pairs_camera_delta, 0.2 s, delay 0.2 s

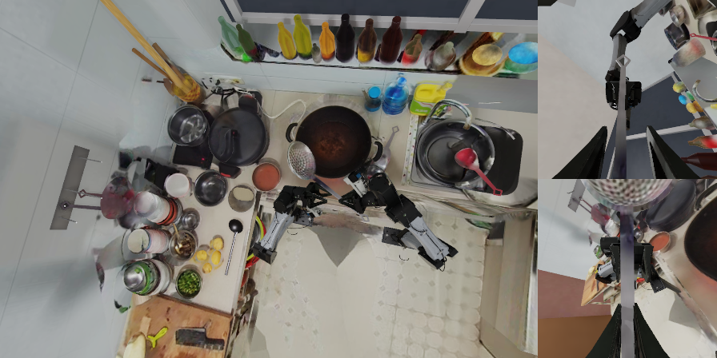R 283 80 1165, -78 8 63, 50 -52 69, 15. L 232 71 1210, 84 9 -54, 50 -52 69, 51. Camera 1622, -25 -16 -95

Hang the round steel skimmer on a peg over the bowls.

R: position x=+0 y=+0 z=+0 rotation rx=+0.1 ry=-0.1 rz=+0.0 grip=-15 | L: position x=+4 y=-29 z=-39 rotation rx=+1.6 ry=+1.7 rz=-0.7 grip=-1
